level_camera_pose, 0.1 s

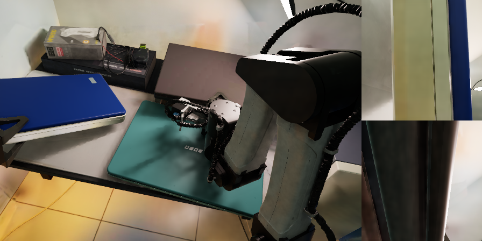R 150 458 476, 14 16 98, 2 -99 16, 31. L -280 440 329, 47 25 85, 20 -96 17, 40. Camera 538, 8 75 65, 99 -11 0
R538614369514516598502401516031 L430610332547525585520404517040

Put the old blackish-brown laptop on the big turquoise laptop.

R533616363511520597501402520000 L430607333545522586525404512000
